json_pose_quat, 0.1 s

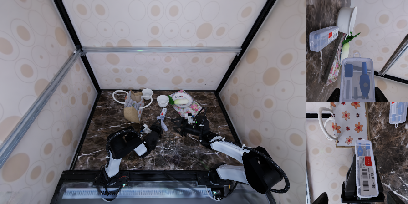R 284 -76 163, 47 82 -32, -16 -27 -95, 74. L 324 13 111, 94 -33 -12, 19 19 96, 40. Camera -132 73 892, 64 -1 -77, -1 -100 1
{"right": {"position": [0.284, -0.076, 0.163], "rotation": [0.565, -0.784, 0.208, -0.149], "gripper": 0.074}, "left": {"position": [0.324, 0.013, 0.111], "rotation": [0.585, 0.553, 0.503, 0.315], "gripper": 0.040}}

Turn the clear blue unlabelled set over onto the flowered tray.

{"right": {"rotation": [0.565, -0.784, 0.208, -0.150]}, "left": {"position": [0.326, 0.007, 0.132], "rotation": [0.618, 0.531, 0.494, 0.303], "gripper": 0.024}}
